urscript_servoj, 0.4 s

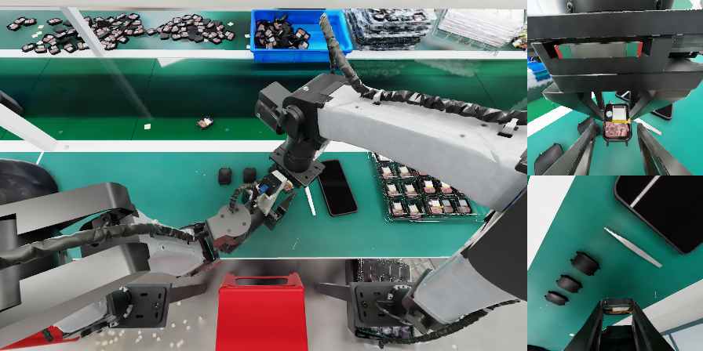R joints 41 111 87 -67 -2 86, 265 -72 92, -4 2 -100, -70 -71 1, 36. L joints -62 113 29 71 -17 -3, 248 -53 84, 69 -69 -21, -70 -71 -1, 54. Camera 57 -2 562, 42 -1 -91, 0 -100 1
servoj([0.7131, 1.9290, 1.5103, -1.1707, -0.0348, 1.4945]) # right
rq_move(156) # right
servoj([-1.0869, 1.9709, 0.5020, 1.2470, -0.2973, -0.0606]) # left
rq_move(108) # left

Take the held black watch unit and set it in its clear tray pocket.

servoj([0.6765, 1.9299, 1.5377, -1.1956, -0.0342, 1.4569]) # right
rq_move(255) # right
servoj([-1.1220, 1.9656, 0.3544, 1.3840, -0.3313, -0.0688]) # left
rq_move(105) # left
